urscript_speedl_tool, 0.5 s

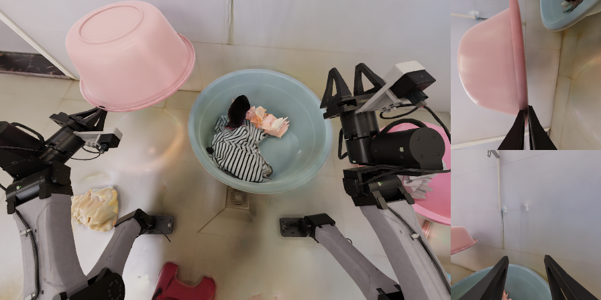R 259 253 277, -17 -32 93, 98 -1 17, 57. L -357 370 265, 34 18 92, 0 98 -19, 7. Camera 728, -1 93 37, 100 1 0

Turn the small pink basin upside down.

speedl(in_tool([-0.013, 0.016, -0.020, -0.07, -0.13, 0.00]), a=5) # right
rq_move(96) # right
speedl(in_tool([-0.062, 0.107, 0.012, 0.01, -0.18, -0.03]), a=5) # left
rq_move(255) # left
